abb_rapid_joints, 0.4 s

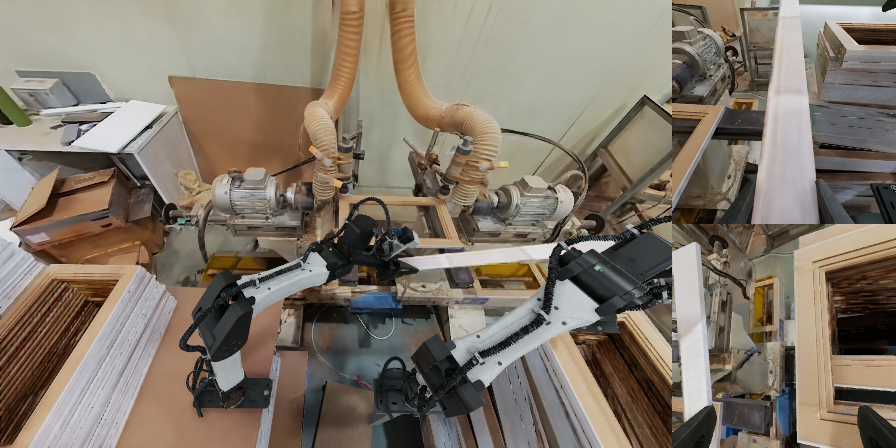R joints -65 74 102 -74 0 34, 131 -516 383, 30 -62 -72, -92 1 -39, 94. L joints -51 103 83 0 37 11, 257 -223 286, 2 -96 -28, -100 -3 3, 40. Camera -111 -9 849, 66 -2 -75, 1 -100 3
T_ROB_R: MoveAbsJ [-64.7,73.7,101.9,-74.3,-0.3,34.2], vmax, fine, tool0;
T_ROB_R: g_MoveTo 94.0;
T_ROB_L: MoveAbsJ [-50.5,102.5,82.6,-0.4,36.6,10.6], vmax, fine, tool0;
T_ROB_L: g_MoveTo 40.4;

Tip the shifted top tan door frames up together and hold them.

T_ROB_L: MoveAbsJ [-50.5,102.6,83.1,0.2,36.5,10.5], vmax, fine, tool0;
T_ROB_L: g_MoveTo 0.0;
